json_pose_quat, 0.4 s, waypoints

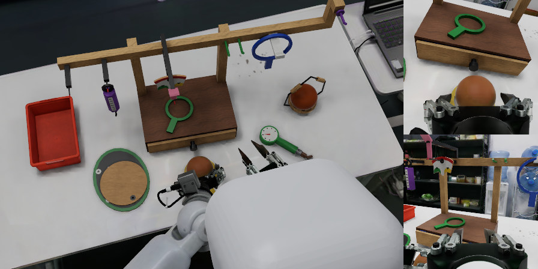R 446 -172 159, 94 28 -20, 29 -96 0, 39. L 466 -53 37, 68 -20 -71, -3 -97 24, 90. Camera -31 79 1314, 42 -12 -90, -27 -96 0
{"right": {"position": [0.446, -0.172, 0.159], "rotation": [0.092, -0.767, -0.115, -0.625], "gripper": 0.039}, "left": {"position": [0.466, -0.053, 0.037], "rotation": [0.119, 0.923, 0.031, 0.364], "gripper": 0.090}}

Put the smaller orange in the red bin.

{"right": {"position": [0.446, -0.172, 0.160], "rotation": [0.092, -0.768, -0.114, -0.624], "gripper": 0.040}, "left": {"position": [0.468, -0.054, 0.036], "rotation": [0.119, 0.923, 0.030, 0.364], "gripper": 0.039}}
